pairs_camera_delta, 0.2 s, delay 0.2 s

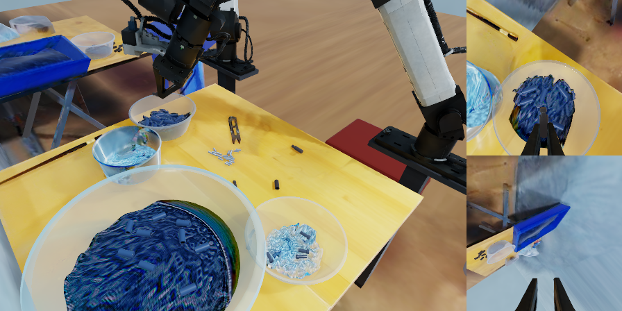R -193 -355 719, -85 44 28, -32 -2 -95, 17. L -149 -136 641, -50 60 63, 20 -63 75, 8. Camera 413, 1 -76 -65

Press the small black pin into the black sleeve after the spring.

R: position x=+0 y=+1 z=+0 rotation rx=+0.0 ry=+0.0 rz=-0.1 grip=+1 | L: position x=-2 y=+22 z=+23 rotation rx=-0.5 ry=+2.2 rz=-1.8 grip=-8
